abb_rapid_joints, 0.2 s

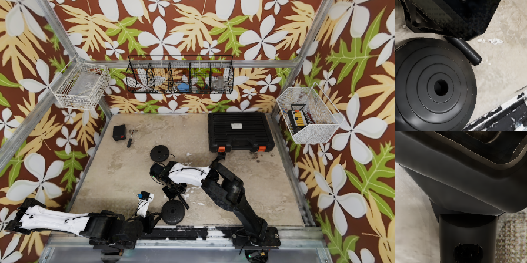R joints 62 124 89 -55 -2 23, 183 50 13, -3 0 -100, 63 -78 -2, 30. L joints -95 30 14 -31 -29 -76, 65 102 91, 41 -64 -65, -28 -77 58, 0. Camera -101 -70 889, 62 2 -79, 1 -100 -2
T_ROB_R: MoveAbsJ [61.6,123.9,88.8,-54.9,-1.8,22.8], vmax, fine, tool0;
T_ROB_R: g_MoveTo 30.3;
T_ROB_L: MoveAbsJ [-94.9,29.5,14.2,-31.4,-28.7,-76.2], vmax, fine, tool0;
T_ROB_L: g_MoveTo 0.0;

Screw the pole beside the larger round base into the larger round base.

T_ROB_R: MoveAbsJ [61.6,123.7,89.2,-55.5,-1.9,22.9], vmax, fine, tool0;
T_ROB_R: g_MoveTo 26.9;
